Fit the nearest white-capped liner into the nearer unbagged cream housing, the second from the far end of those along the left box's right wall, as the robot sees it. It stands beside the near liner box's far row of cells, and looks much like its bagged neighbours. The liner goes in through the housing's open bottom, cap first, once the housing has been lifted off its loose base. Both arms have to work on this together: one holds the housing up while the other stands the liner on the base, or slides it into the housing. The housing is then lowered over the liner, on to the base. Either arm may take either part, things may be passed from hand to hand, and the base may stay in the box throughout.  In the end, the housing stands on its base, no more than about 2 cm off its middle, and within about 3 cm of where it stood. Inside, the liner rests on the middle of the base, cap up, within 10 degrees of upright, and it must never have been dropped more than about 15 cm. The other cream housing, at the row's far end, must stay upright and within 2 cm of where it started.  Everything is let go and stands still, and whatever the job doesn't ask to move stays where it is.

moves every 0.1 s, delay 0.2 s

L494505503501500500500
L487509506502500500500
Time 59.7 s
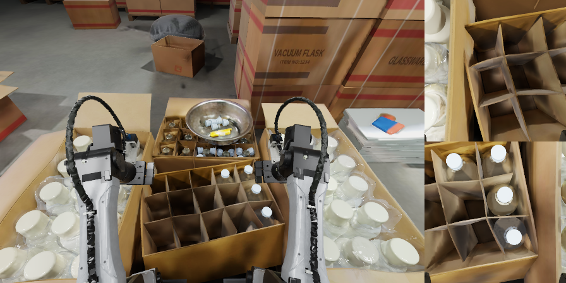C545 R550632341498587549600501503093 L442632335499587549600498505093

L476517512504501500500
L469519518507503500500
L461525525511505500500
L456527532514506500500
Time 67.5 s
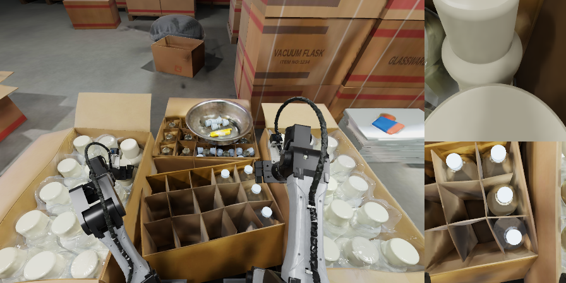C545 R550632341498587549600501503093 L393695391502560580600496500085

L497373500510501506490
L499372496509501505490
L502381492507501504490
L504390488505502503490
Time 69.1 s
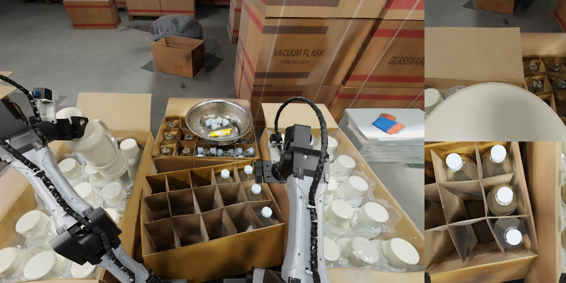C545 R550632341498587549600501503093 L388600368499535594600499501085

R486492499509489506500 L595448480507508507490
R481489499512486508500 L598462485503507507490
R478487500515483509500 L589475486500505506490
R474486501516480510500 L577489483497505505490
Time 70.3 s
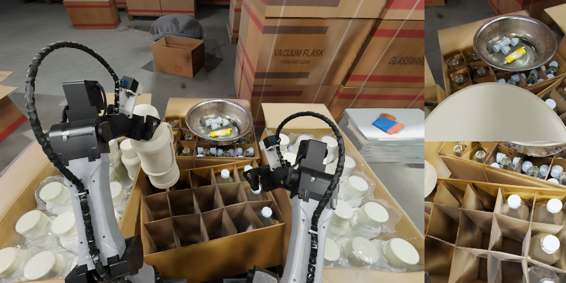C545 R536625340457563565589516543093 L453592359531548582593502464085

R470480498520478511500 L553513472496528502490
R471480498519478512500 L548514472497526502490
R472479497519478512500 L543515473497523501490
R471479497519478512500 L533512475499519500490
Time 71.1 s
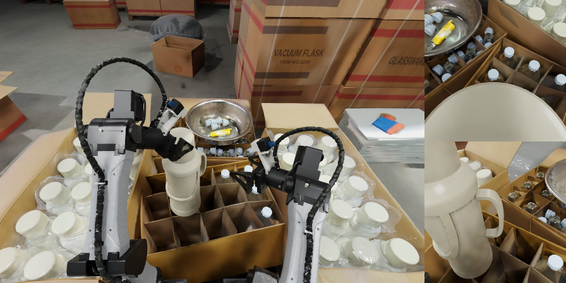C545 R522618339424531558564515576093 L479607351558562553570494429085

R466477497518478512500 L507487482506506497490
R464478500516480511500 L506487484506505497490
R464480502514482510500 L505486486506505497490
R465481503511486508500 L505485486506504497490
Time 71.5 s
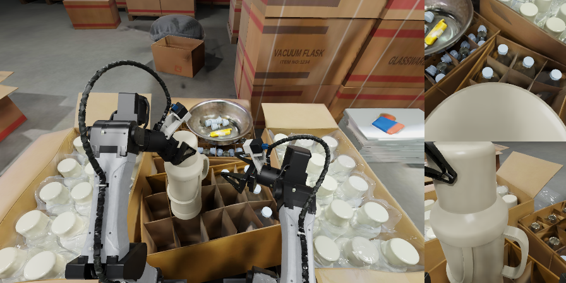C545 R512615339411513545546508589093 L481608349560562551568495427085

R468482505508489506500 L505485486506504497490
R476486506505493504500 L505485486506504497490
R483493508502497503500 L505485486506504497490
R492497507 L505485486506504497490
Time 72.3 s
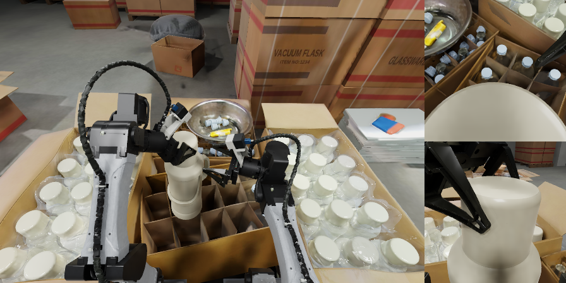C545 R498609340404500528528500596093 L481608348560562550567495426085

R499504504 L502497499
R499505504 L500501503
R499505504 L500501503
R499505504 L500501503
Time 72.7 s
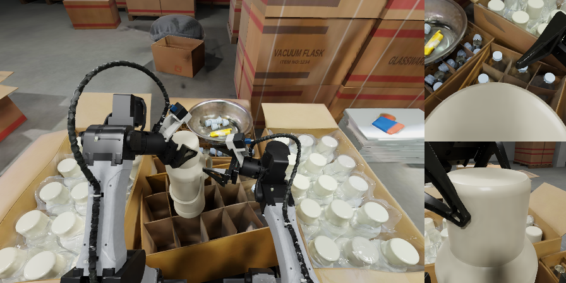C545 R498609340404500528528500596093 L482604345563558551565497424085

R499505504 L500501503
R499505504 L500501503
R499504503 L500502503
R499502502 L500501503
L499501503
L500500503
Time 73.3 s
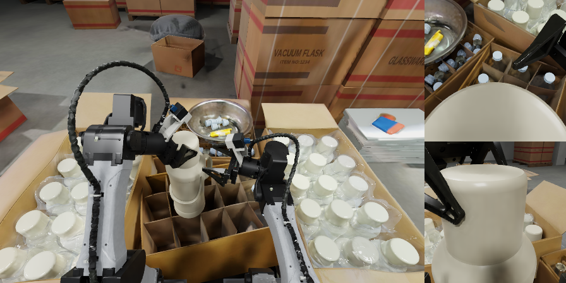C545 R497610341404500528528502596093 L482604345563558551565497424085

L500500503
R493500501 L500500503
R486500503 L500500503
R476499505 L500500503
R471497508 L500500503
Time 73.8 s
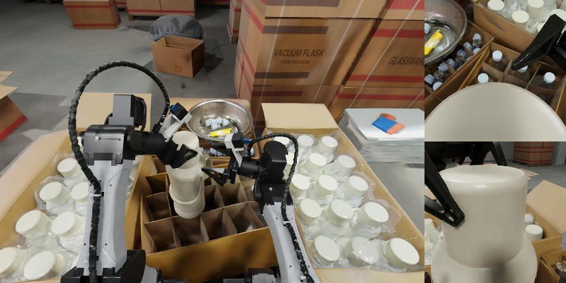C545 R496610341404500528528502596093 L482604345563558551565497424085

R468495510 L500500502
R469491512503503500500
R475487512504504500500
R478486510504503501500
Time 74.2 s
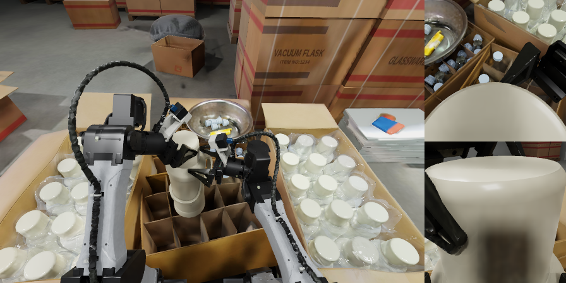C545 R485613342403502526526505597093 L482604345563558552565497424085

R484488506504502501500
R488490504503501501500
R493492503
R495492501
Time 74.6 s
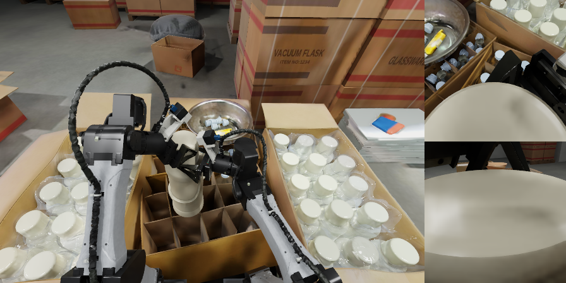C545 R478612344404501528528503596093 L482604345562559552565498424085

R497493500
R498493500
R498493499
R498493499
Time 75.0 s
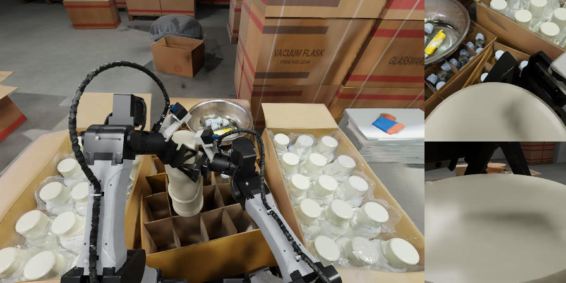C545 R477612344404501529529503596093 L482604345562559552565499424085

R498493499
R498493499
R498493499
R498494499
R499496498
R499498499 L498501501
R500498499 L498501501
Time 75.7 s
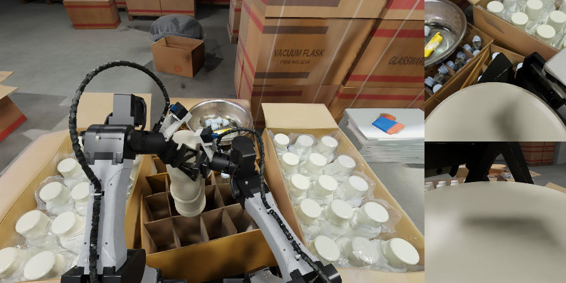C545 R477610345404500529529503596093 L483604345564557551564497423085

R500498499 L498501501
L498501501
L498501501
L498501501
R500499499501500500460 L498501501
R500499499501500500460 L498501501
R500500499500500500460
R500500499500500500460
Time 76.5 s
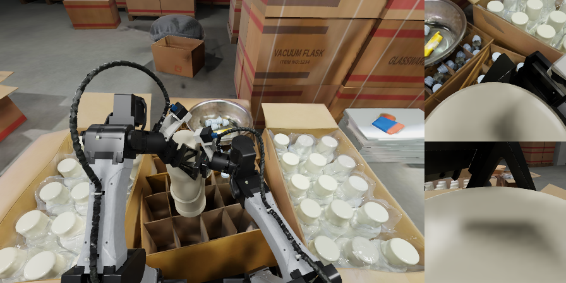C545 R477610345404500528528502596088 L483604345564558551564497423085

R501500499500500500460
R500500499
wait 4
L499500499500499501514
L499500499500499501509
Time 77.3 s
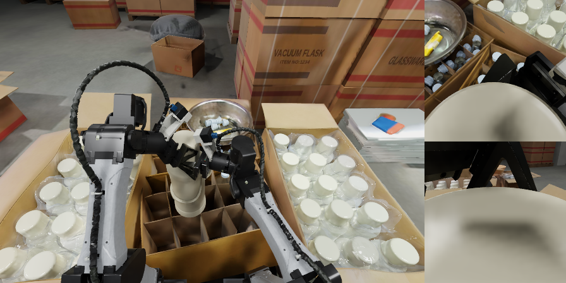C545 R477610345404500528528501596087 L483604346564558551564497423085

L499500500500499501508
R501497500 L499504499
R502494500503501501490 L499508498497499501500
R502493500504501501490 L499509498496499501500
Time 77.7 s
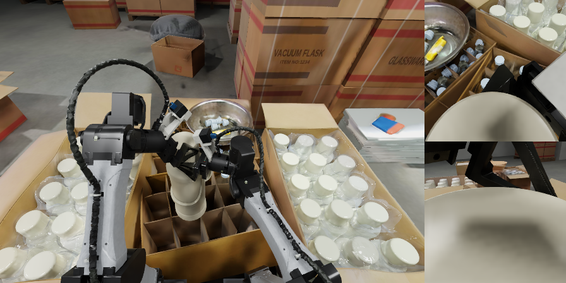C545 R476612345404502528528504596087 L483602346564556553564499423092

R510488504506504501490 L499509498496499501500
R517484509508506502490 L499510497495499501500
R532479517510511502490 L499510497495499501500
R545474523512515502490 L499510497495499501500
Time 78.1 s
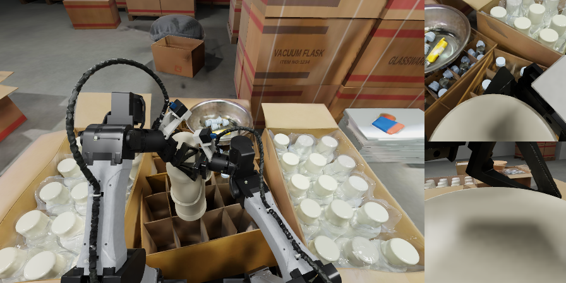C545 R477612345404503528529505596087 L483602346564555553564500423092

R559470528512520502490 L505516495495500502500
R568467529512523501490 L511522493495500502500
R573459525511524500490 L522533490494500503500
R574453521511524500490 L527538490495499504500
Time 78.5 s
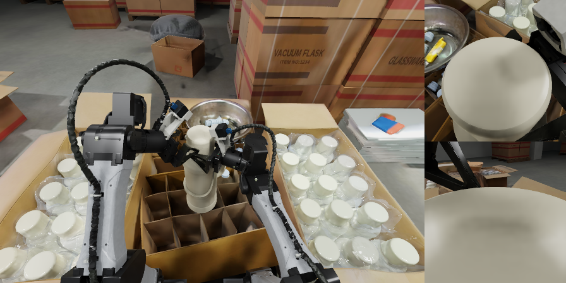C545 R491611355411502545545504589087 L484603345565556552563499422092

R573450514510523499490 L536545489496498506500
R573453510507522499490 L540550491497496506500
R574457506505523499490 L543554493497495507500
R575460504504523499490 L543554497498493507500
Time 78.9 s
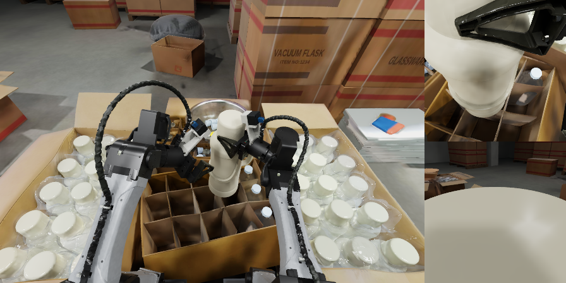C545 R515601364426499567567499574087 L497615338566561544557496418092

R576467498502523499490 L543553500499492506500
R577471495502523499490 L543554499499492506500
R578479488502524499490 L543554499500492505500
R577484483502524498490 L544554500500492505500
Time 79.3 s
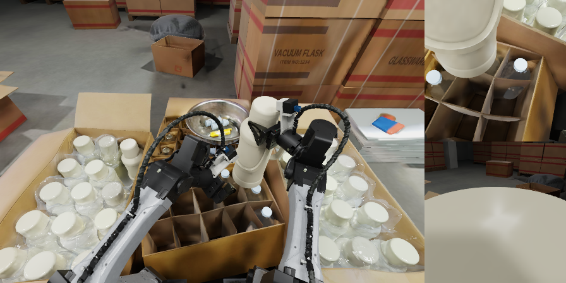C545 R541591367446498584584498554087 L514633332563568537554496416092

R576488476502524498490 L545560503499492506500
R574487472503524497490 L546565504499492506500
R572486466504524496490 L544567506499493506500
R569485462504524495490 L542567507500494504500
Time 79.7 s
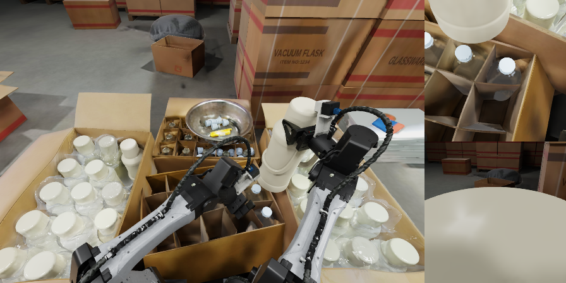C545 R568590363472500596596500528087 L531649328560572535553497415092

R567487457503524496490 L539568513501494503500
R565489453502524497490 L535570517502494502500
R556491454502521497490 L529566520502494502500
R548493457501519497490 L523560521502494501500
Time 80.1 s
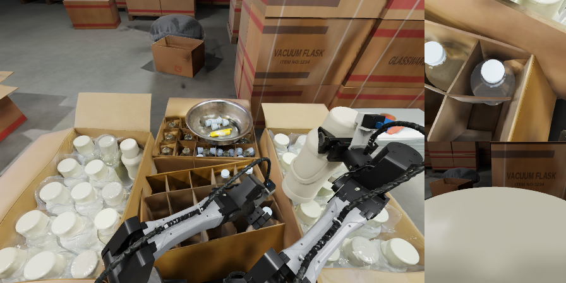C545 R593590351500500600600501500087 L546670328557575532553496415092

R535493464501515497490 L517547519503495500500
R527494470501512498490 L512539515503496500500
R519495478501509498490 L506531511502496501500
R514496484501506499490 L501526508501497502500
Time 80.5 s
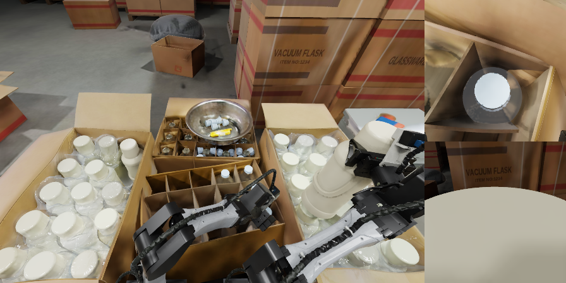C545 R608591340519501598598503481087 L554686333556576533554497416092

R508496490501504498490 L497521505501497503500
R505495494501502498490 L494518503500497503500
R503494495501502497490 L492517502500497504500
R503494496501502497490 L491519501499497505500
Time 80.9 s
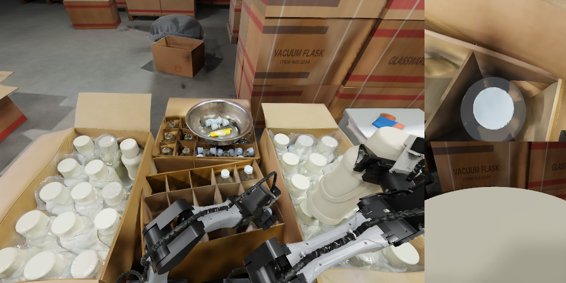C545 R613592335526502597596504474087 L558690335558573535555497416092

R503493495501502497490 L490520501499497505500
R502493496501502497490 L490520500499497506500
R502493496501501497490 L490520500499497506500
R502492496501501496490 L489521500499497506500
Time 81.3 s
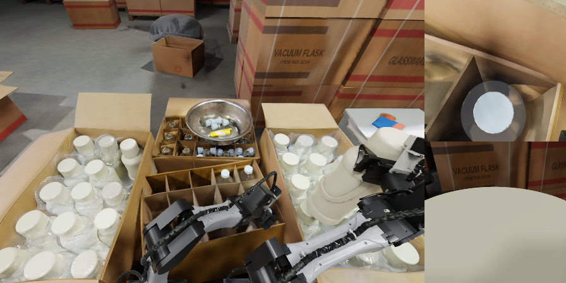C545 R613592335526502597596504474087 L558689336559572536555497416092

R502492496501501496490 L489521500499497506500
R502491495501502496490 L489521500499497506500
R502491495501502496490 L489521500499497506500
R502490495501502496490 L489521500499497506500
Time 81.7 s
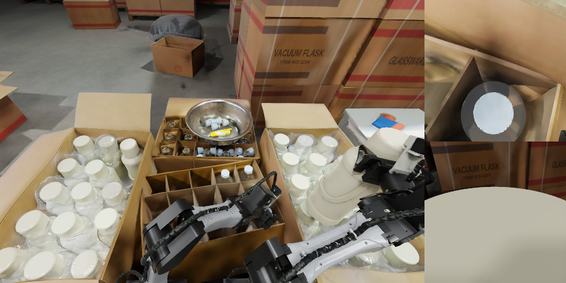C545 R614593335526503597596505474087 L558689336559572536555497416092

R502490495502502495490 L490519500499497505500
R502490495502502495490 L493512500499498504500
R502489495502502495490 L497504500
R502489495502502495490
